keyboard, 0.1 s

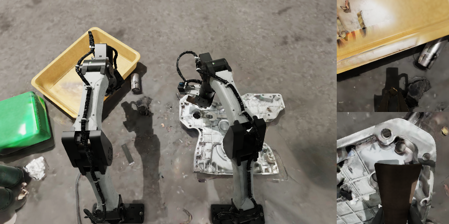R 144 792 370, -5 100 -5, 33 6 94, 28. L -230 742 418, -9 96 27, 82 -8 57, 10. Camera 885, 0 92 38, 100 0 0

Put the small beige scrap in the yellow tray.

R> x28 L> a11 f2 w8 i1 q1 x10
